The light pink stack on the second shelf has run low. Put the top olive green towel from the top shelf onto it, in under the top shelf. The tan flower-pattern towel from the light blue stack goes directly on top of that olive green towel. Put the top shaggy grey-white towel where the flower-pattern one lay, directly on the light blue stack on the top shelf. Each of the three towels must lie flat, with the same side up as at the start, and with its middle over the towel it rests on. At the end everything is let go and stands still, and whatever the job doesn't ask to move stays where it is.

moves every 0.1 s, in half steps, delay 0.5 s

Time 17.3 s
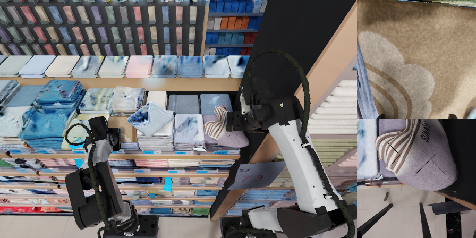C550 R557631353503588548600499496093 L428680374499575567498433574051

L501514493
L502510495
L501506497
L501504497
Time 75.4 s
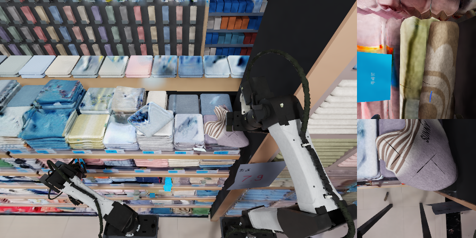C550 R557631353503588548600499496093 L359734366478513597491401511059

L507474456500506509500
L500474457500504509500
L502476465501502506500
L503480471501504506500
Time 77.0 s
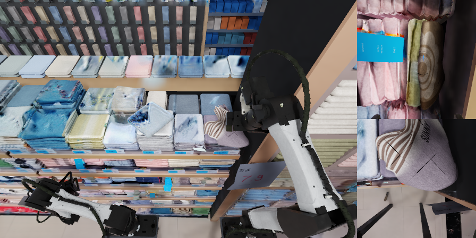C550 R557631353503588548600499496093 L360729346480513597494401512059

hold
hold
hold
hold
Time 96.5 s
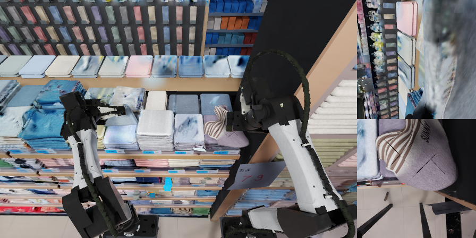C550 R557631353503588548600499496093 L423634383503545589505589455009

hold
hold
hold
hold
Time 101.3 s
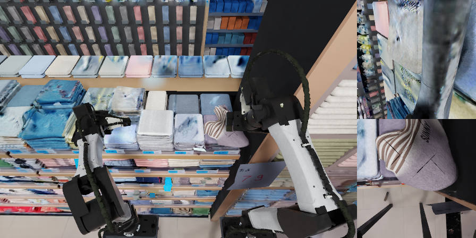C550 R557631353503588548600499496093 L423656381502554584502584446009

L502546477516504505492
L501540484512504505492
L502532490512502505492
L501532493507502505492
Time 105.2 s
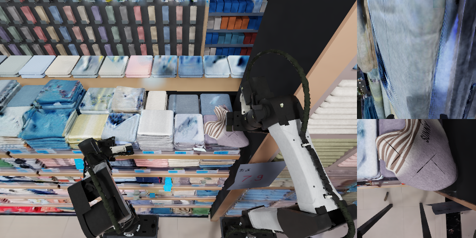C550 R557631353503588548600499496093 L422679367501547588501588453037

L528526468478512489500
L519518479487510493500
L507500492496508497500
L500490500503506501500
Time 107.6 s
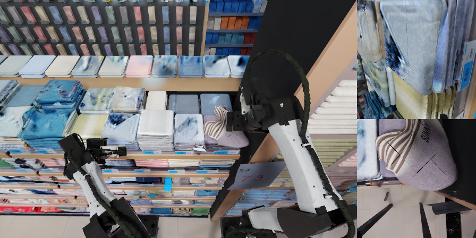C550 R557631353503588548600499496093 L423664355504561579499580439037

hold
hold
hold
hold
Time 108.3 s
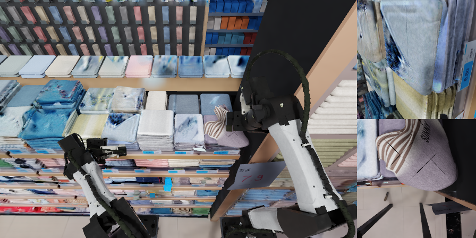C550 R557631353503588548600499496093 L423664355504561579499580439037

done
